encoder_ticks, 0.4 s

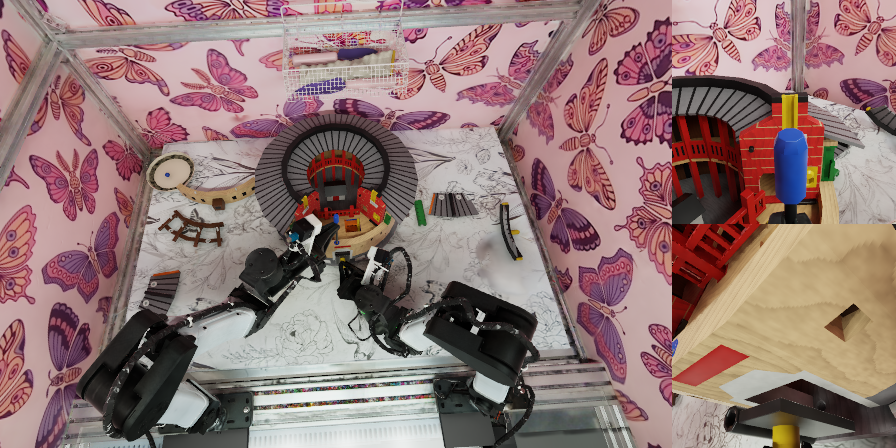R joints 54 110 28 60 28 59, 303 -23 61, 86 38 -35, 3 -71 -71, 11. L joints -37 96 35 61 14 1, 339 1 211, 63 -77 0, -77 -63 0, 4. Camera 25 7 869, 44 -2 -90, -6 -100 -1
2662,3296,2361,2735,2361,2714,11,1629,3138,2443,2741,2211,2062,4

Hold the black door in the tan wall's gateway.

2662,3296,2361,2735,2361,2714,0,1629,3157,2439,2760,2212,2060,0
